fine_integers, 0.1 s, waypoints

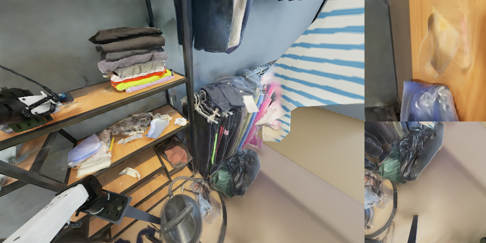R 271 -445 599, 47 0 -88, 1 -100 1, 94. L 169 556 620, 66 62 -43, -29 -32 -90, 48. Camera -4 25 768, 71 23 -67, 21 -97 -11
27149,-44467,59866,30424,111,7674,9393,16893,55646,61966,-19038,7828,-5387,4833

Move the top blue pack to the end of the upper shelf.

27149,-44466,59890,30420,102,7688,9400,16026,54786,63313,-20010,8664,-4725,5696
